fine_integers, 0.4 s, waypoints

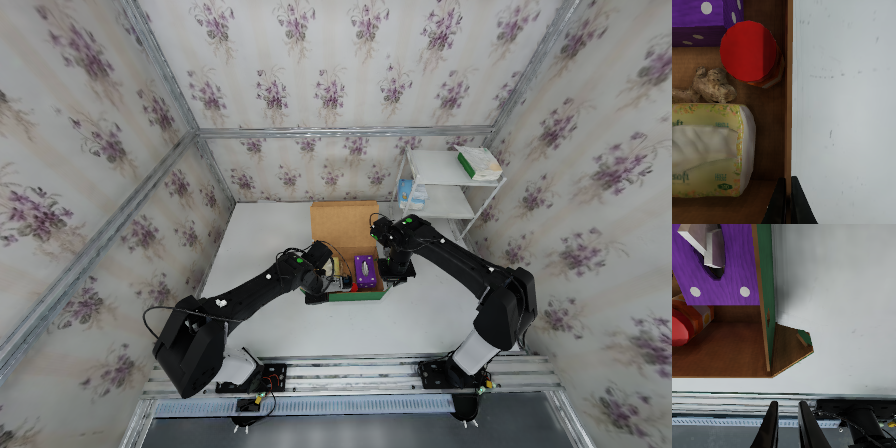R 235 -130 139, -14 -1 -99, 1 -100 1, 15. L 221 87 87, 6 -31 -95, -100 -2 -6, 3. Camera -56 59 788, 64 -1 -77, -2 -100 1
23460,-12982,13899,31268,128,-2249,1541,22057,8660,8741,20867,-20582,3974,323

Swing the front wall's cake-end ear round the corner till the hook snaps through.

23454,-13018,13870,31260,227,-2227,1610,21931,8780,8559,20345,-19977,2465,0
